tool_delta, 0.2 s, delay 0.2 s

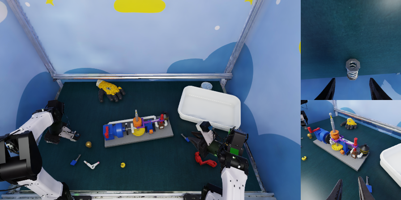R 186 686 357, -66 37 65, 70 1 71, 24. L -488 816 419, -34 94 5, -16 0 -99, 55. Camera 883, 0 77 64, 100 0 0

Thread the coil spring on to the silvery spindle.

R500500500500500500501 L500503499499500501499
